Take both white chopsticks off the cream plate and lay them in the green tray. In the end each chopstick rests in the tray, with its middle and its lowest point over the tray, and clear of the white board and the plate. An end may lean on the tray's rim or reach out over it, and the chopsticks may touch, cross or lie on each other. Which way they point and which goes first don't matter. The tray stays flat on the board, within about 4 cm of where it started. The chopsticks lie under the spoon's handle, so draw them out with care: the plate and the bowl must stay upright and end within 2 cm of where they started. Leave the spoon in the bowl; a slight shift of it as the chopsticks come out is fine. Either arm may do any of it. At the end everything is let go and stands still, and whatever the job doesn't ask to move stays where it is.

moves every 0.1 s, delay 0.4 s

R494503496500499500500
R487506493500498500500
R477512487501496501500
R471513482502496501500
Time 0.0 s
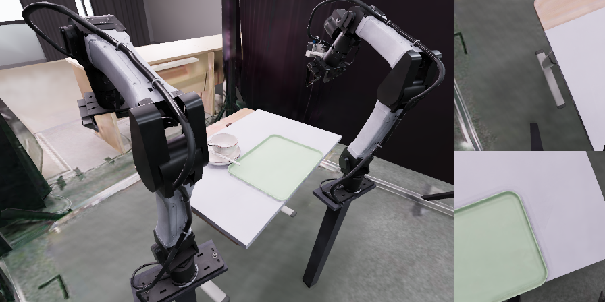C534 R583572469478588542588499548092 L429573385478588542588499548092

R474511481502497501500
R474511482502499501491
R472514482501499501491
R470517481501499501500
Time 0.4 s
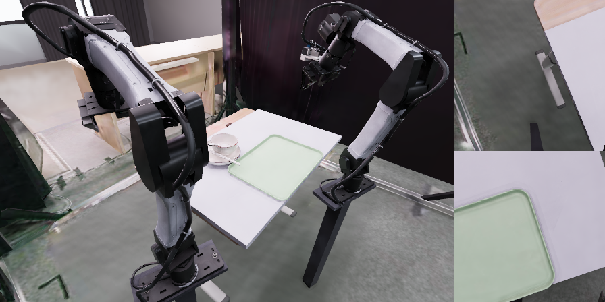C534 R576577466475589539585500553092 L429573385478588542588499548092

R482510488
R483510488502501501490
R478512486503500502490
R472517481502498501495
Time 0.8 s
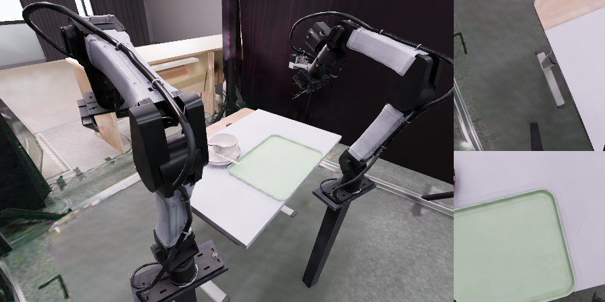C534 R566581460473588538581500559084 L429573385478588542588499548092

R483511488
R483511489501501501489
R477515488502500502489
R471521483501497501495
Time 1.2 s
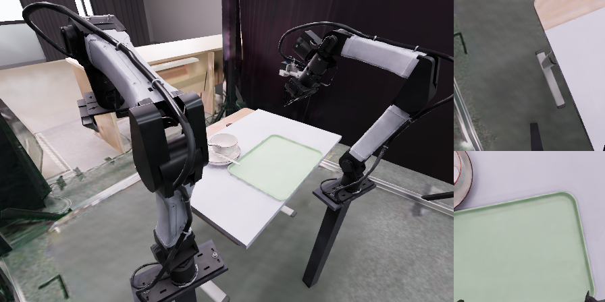C534 R556588454470588537578500563074 L429573385478588542588499548092

R482515489
R482517490500500500489
R477519488501499500489
R471524483501498500495
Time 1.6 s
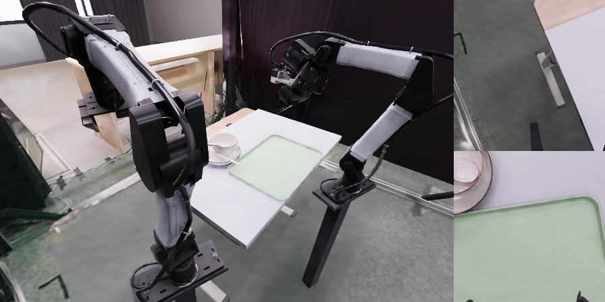C534 R549591451467587537575500566063 L429573385478588542588499548092

R482518489
R483518490501500500490
R479519489501499501490
R473526484501497500500
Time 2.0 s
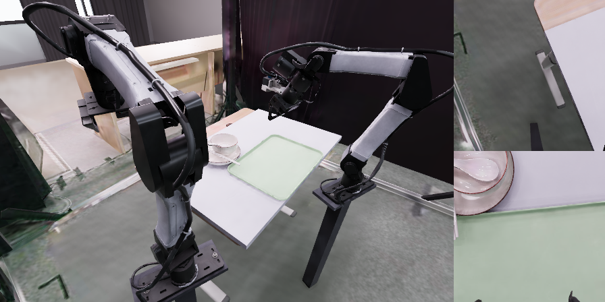C534 R541597446465587536572501569052 L429573385478588542588499548092

R483520489
R484520489501499499493
R479521489501499500493
R475526486501498500500
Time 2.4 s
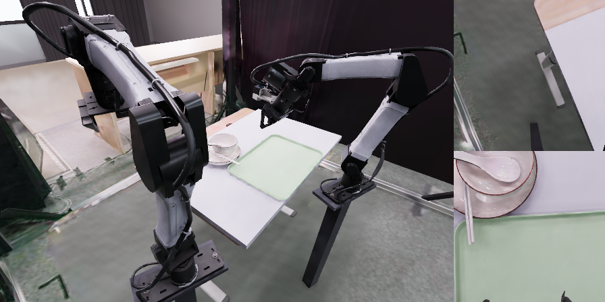C534 R533604442463586535569501572043 L429573385478588542588499548092

R484522489
R488518491501499499500
R487514493
R487516492501499500500
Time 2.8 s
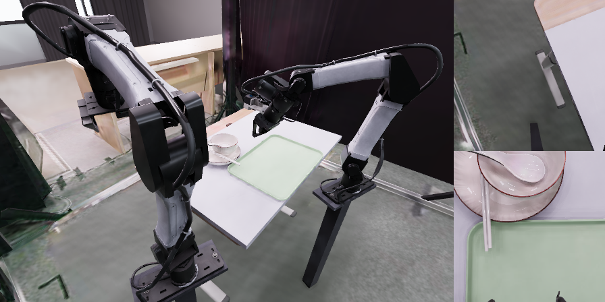C534 R525611437461586533566501575036 L429573385478588542588499548092

R490515493
R493512494501500499500
R494509496
R494508496501500500500
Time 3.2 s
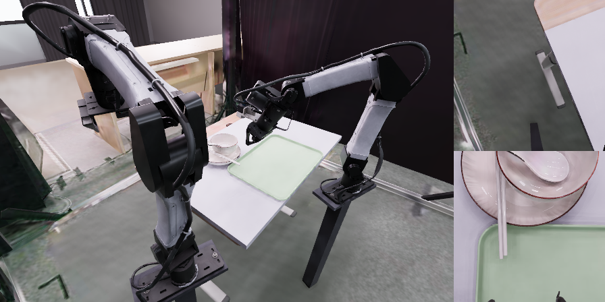C534 R520617434460586532564501577036 L429573385478588542588499548092

R494507497
R495508496
R495509496501499500500
R496508496
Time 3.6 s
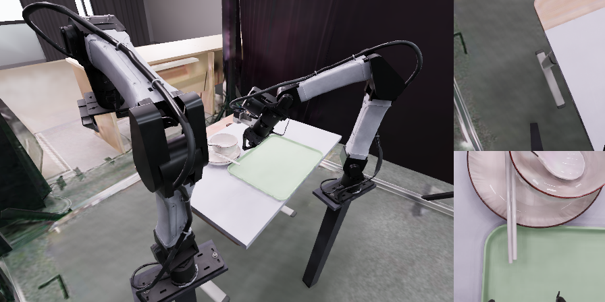C534 R517620433460586532563501577036 L429573385478588542588499548092

R498506497
R499504497
R499503498
R500503498
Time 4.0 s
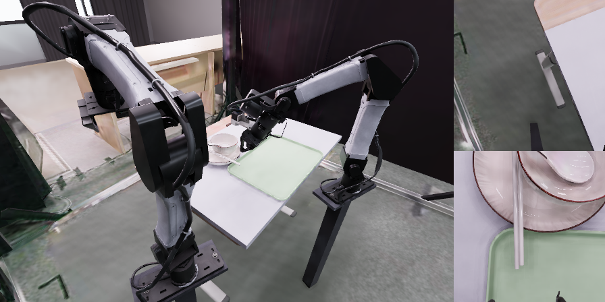C534 R515622432459586531563501578036 L429573385478588542588499548092

R500503499
R500503499
R500502499
hold
hold
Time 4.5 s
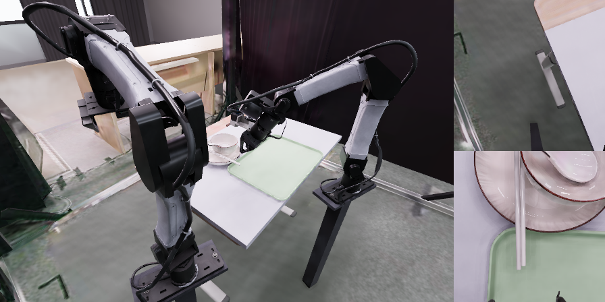C534 R515623431459586531562501578036 L429573385478588542588499548092

hold
hold
R497505501
R494511502
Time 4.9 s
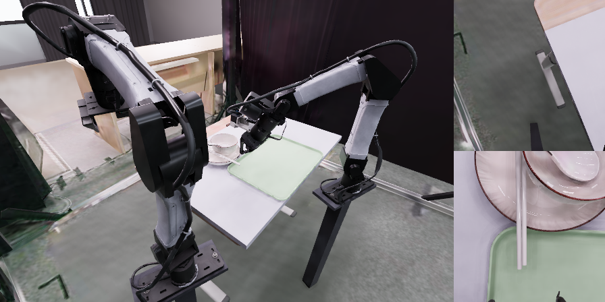C534 R515623431460586532562500578036 L429573385478588542588499548092

R491523504
R490530505500499499500
R494524504
R497521505
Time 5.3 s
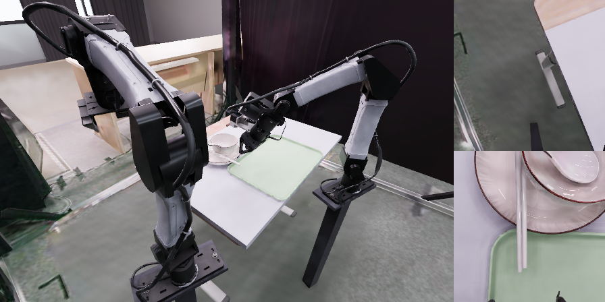C534 R514624431459585532562500578036 L429573385478588542588499548092

R495517506500498499500
R495518506
R498516504
R499512505
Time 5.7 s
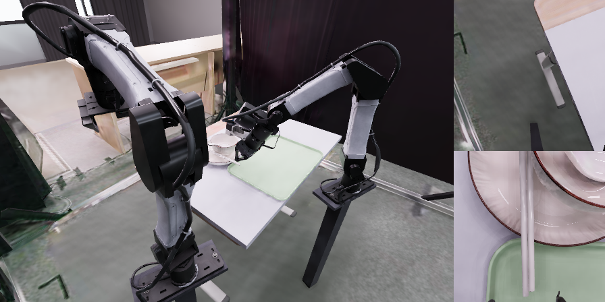C534 R510633432459585532562501578036 L429573385478588542588499548092

R498509505
R499510506
R499510506
R500508505
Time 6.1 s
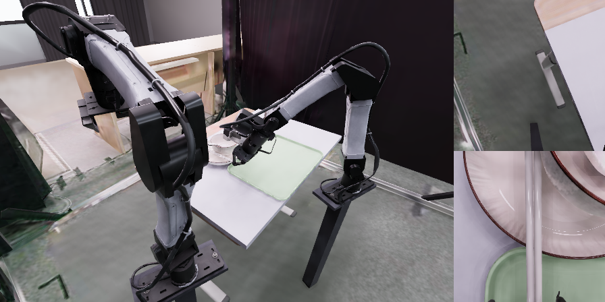C534 R509638432459585532561500579036 L429573385478588542588499548092

R500508505
R500508505
R501506505
R502504504
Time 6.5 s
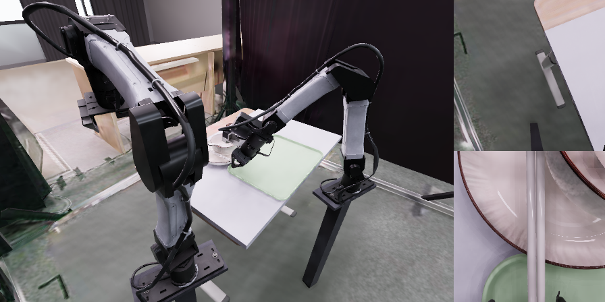C534 R508641433459585532561499579036 L429573385478588542588499548092

R501501504
R501501503
R501501503
R501501503
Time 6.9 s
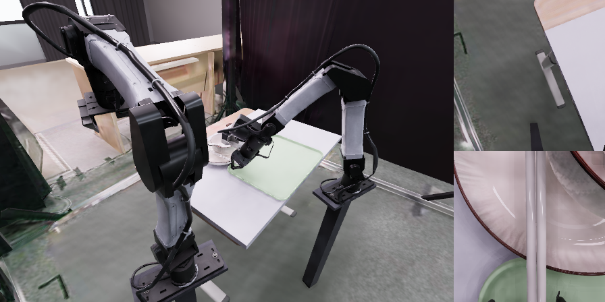C534 R507643433459585532561499579036 L429573385478588542588499548092

R501501503
hold
hold
hold
hold
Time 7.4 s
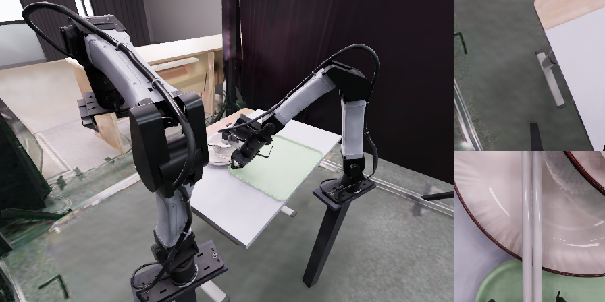C534 R508643434459586532561500579036 L429573385478588542588499548092

R500500500500500500464
R500500500500500500464
R500500500500500500490
R500500500500500500492
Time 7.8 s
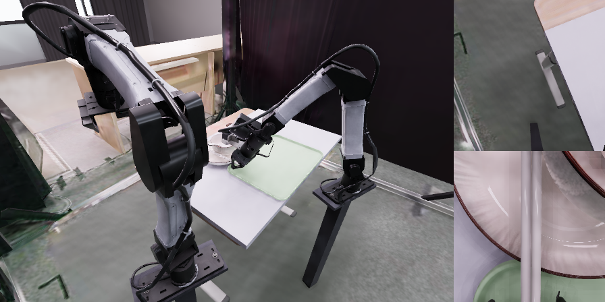C534 R508643434459586531560500580036 L429573385478588542588499548092

R500500500500500500492
R500500500500500500492
hold
hold
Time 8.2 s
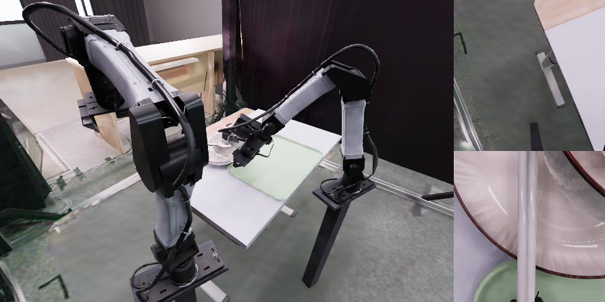C534 R508643434459586531560500580009 L429573385478588542588499548092

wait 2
R498496498500499500492
R497494495500497500492
R498489488500492501492
R499484482500487501492
R510482475500481501492
R518481468500476502492
R526483468500475502492
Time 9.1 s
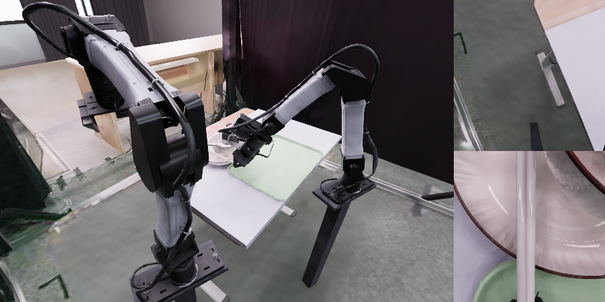C534 R508643434459586531560500580009 L429573385478588542588499548092

R530485472500475502492
R526488477500478503492
R529489484500480503492
R533491489500481503492
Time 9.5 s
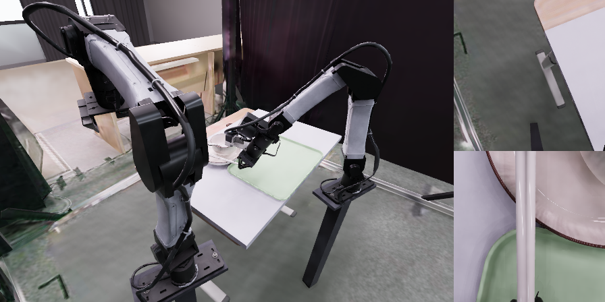C534 R513641429456587523547500589009 L429573385478588542588499548092

R537491493500482503492
R538491496500483503492
R538492498500483503492
R537493500500484503492
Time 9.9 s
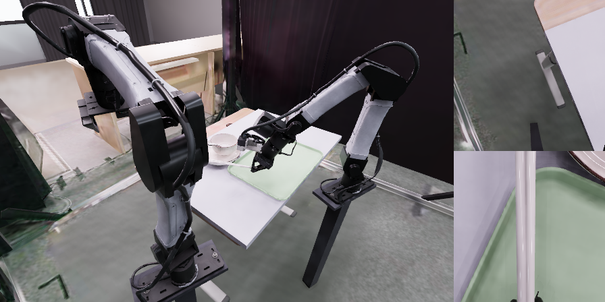C534 R525640423453587514528500596009 L429573385478588542588499548092

R536494502500485503492
R535494504499485503492
R534494505500485503492
R532497507500486503492
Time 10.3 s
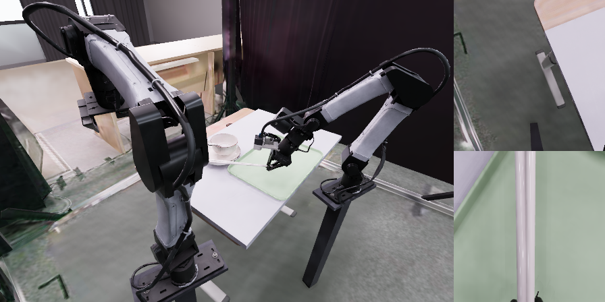C534 R540639425451587508516500599009 L429573385478588542588499548092

R529500509501486503492
R526502508501487503492
R517500503501487503492
R512503502501489503492
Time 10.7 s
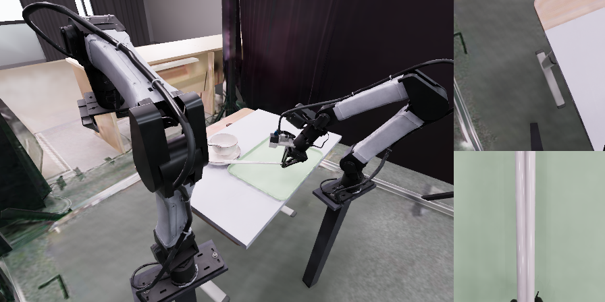C534 R555639429452588503510501600009 L429573385478588542588499548092

R509504502500491502492
R509505502500493501492
R507504501499494501492
R505503500499495501492
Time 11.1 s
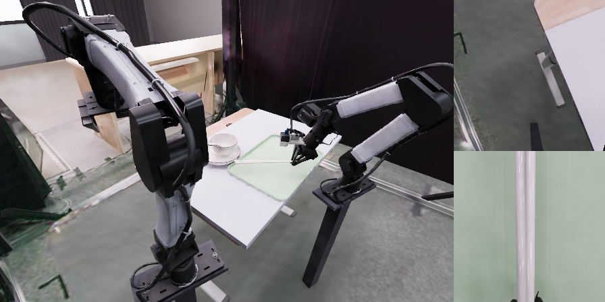C534 R564641434453588501504501600009 L429573385478588542588499548092

R503502499499496501492
R501502498499496501492
R500503498499497501492
R500505499
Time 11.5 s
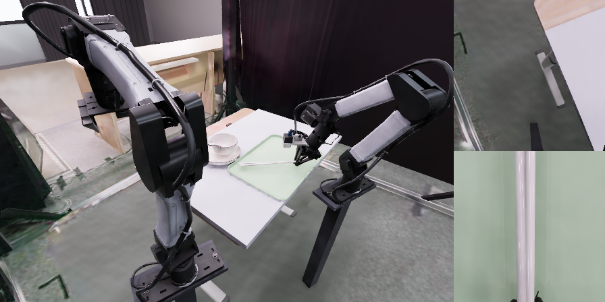C534 R568643436454589500500500600009 L429573385478588542588499548092

R500504500500499501492
R499502498
R499500498
R499499498
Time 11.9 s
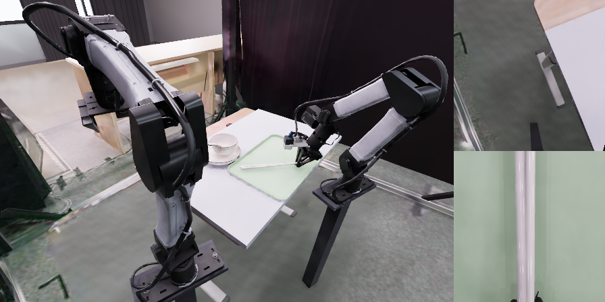C534 R570645437456590498497501600009 L429573385478588542588499548092

R499499498
R499499498
R499499498
R499499498
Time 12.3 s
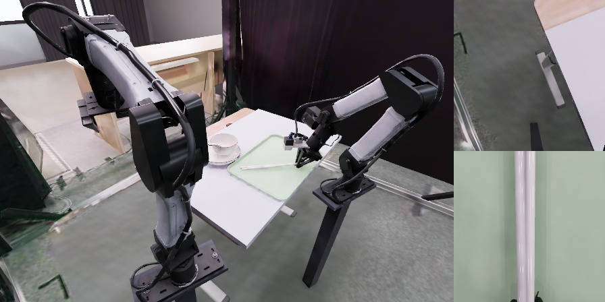C534 R570646437456590498497501600009 L429573385478588542588499548092

R499499498
R499499498
R499499498
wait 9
R500500500500500500520
R500500501500500500520
R500500500500500500514
hold
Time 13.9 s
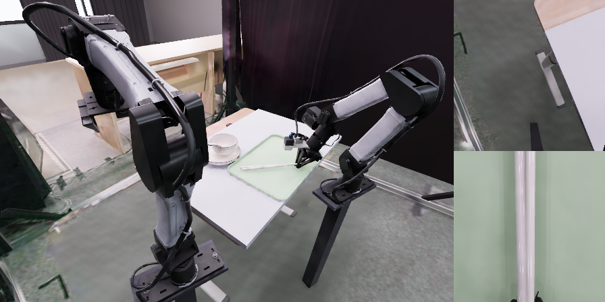C534 R570646437455589498497501600009 L429573385478588542588499548092

hold
hold
R501494501
R502488501
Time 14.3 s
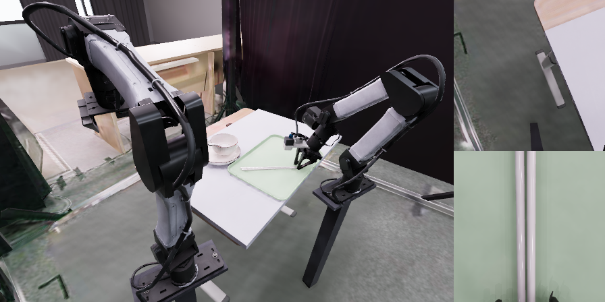C534 R570646437455589498497501600027 L429573385478588542588499548092

R502473504
R500458510504500501500
R499451515506500502500
R499452515506500503500
R499463513505500502500
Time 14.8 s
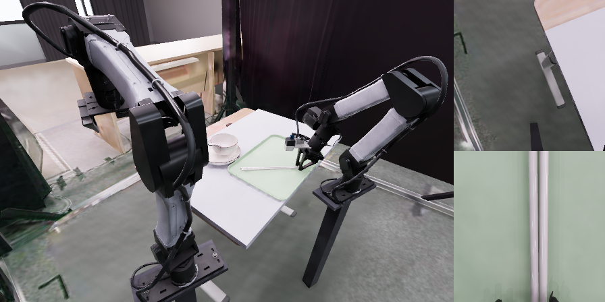C534 R572644433457590493497506600027 L429573385478588542588499548092

R498472512505499502500
R498483510504499502500
R498489509504500502500
R498491508503500502500
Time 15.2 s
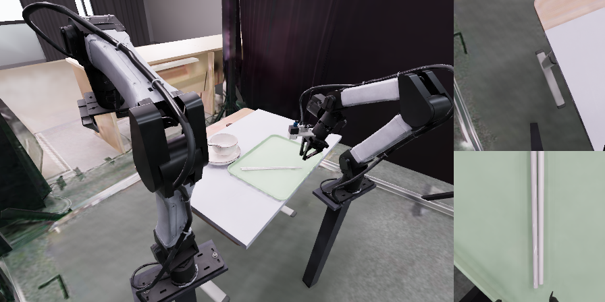C534 R573632435457590495497504600027 L429573385478588542588499548092

R498492507503500501500
R498492507
R497492507503500501500
R498494506
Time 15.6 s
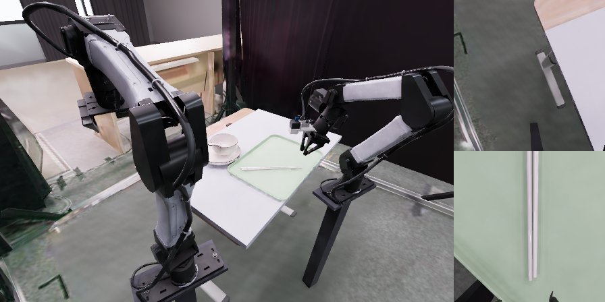C534 R573628436456590496496503600027 L429573385478588542588499548092

R499497503
R500499502
hold
hold
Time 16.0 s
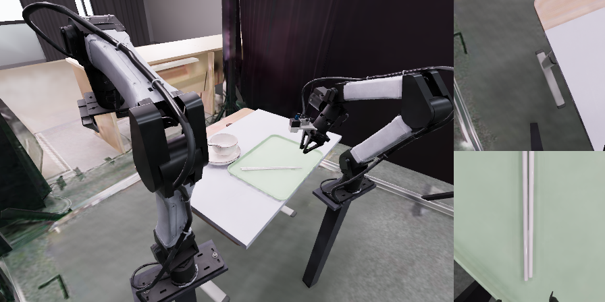C534 R572626437455589497496501600027 L429573385478588542588499548092

hold
hold
hold
hold
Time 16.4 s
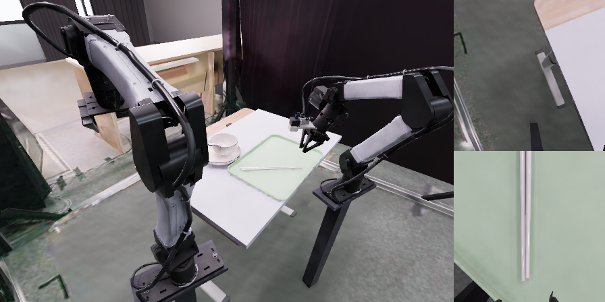C534 R572626437455589498496500600027 L429573385478588542588499548092

hold
hold
hold
hold
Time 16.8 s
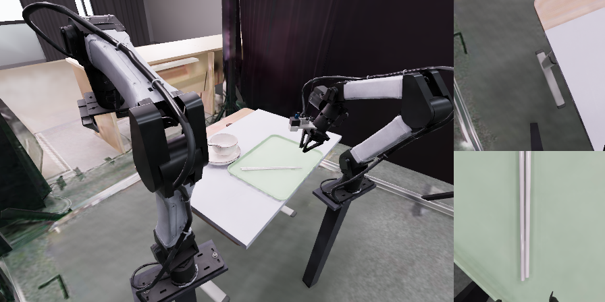C534 R572626437455589498496500600027 L429573385478588542588499548092

hold
hold
hold
hold
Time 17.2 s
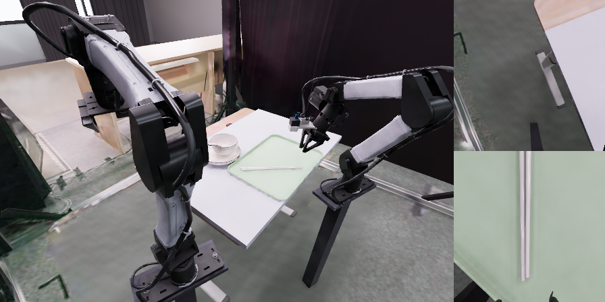C534 R572626437455589498496501600027 L429573385478588542588499548092

done
